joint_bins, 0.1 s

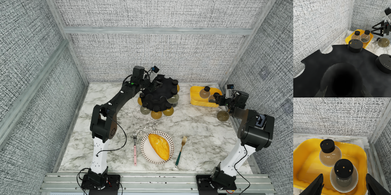R joints -24 112 65 19 -26 -12, 512 -455 131, 91 7 -41, 8 -100 0, 68. L joints -22 122 108 -13 33 14, 519 -14 252, 47 -79 -38, -85 -52 2, 38. Camera -126 66 888, 63 0 -77, 0 -100 0

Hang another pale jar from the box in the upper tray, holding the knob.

128 132 130 129 128 128 186 128 128 128 128 128 128 87
